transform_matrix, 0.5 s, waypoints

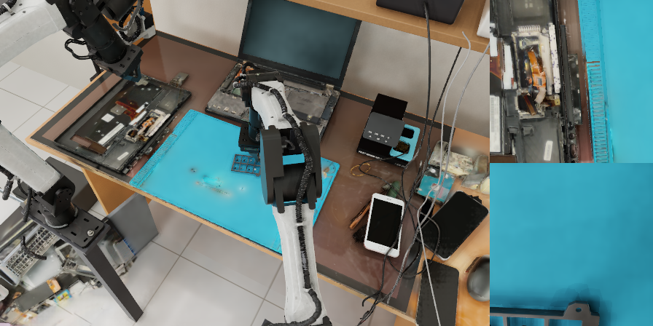R 379 -2 27, 1 1 -100, 40 -91 -1, 3. L 288 278 244, 36 0 -93, -3 -100 -2, 17. Camera -178 -288 809, 53 31 -79, 51 -86 0
right matrix: 0.914 0.405 0.011 0.379 0.405 -0.914 0.010 -0.002 0.014 -0.005 -1.000 0.027; gripper: 0.003
left matrix: 0.933 -0.034 0.358 0.288 -0.037 -0.999 0.002 0.278 0.358 -0.015 -0.934 0.244; gripper: 0.017

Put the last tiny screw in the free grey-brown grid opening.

right matrix: 0.911 0.412 0.018 0.377 0.412 -0.911 0.018 0.001 0.023 -0.009 -1.000 0.028; gripper: 0.000
left matrix: 0.933 -0.035 0.358 0.288 -0.038 -0.999 0.002 0.278 0.357 -0.016 -0.934 0.244; gripper: 0.018
